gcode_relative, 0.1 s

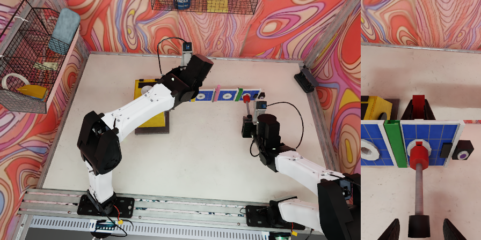R 352 -228 91, 85 6 -53, 7 -100 -1, 48. L 460 40 242, 87 9 -49, 10 -99 0, 11. Camera -87 24 853, 48 3 -88, 6 -100 0

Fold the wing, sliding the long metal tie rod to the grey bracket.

T1 G91 G1 X0.4 Y-0.5 Z0.5 A0.0 B-0.3 C-0.3 S48.4
T2 G91 G1 X0.0 Y0.0 Z0.0 A0.0 B0.0 C0.0 S0.0
